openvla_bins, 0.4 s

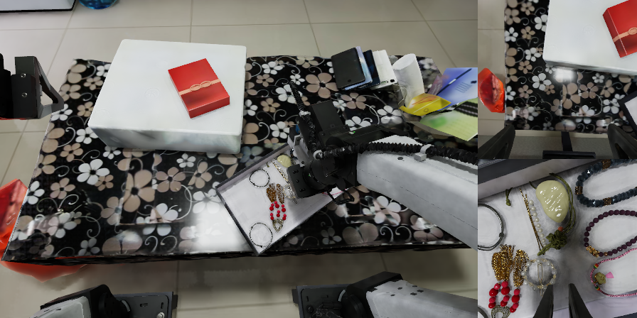R 150 57 557, -4 28 96, 96 -27 12, 15. L -292 -73 316, -5 0 100, 100 -7 5, 94. Camera 566, 2 -46 -89

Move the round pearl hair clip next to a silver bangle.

128 128 128 128 128 128 42 128 128 128 128 128 128 255
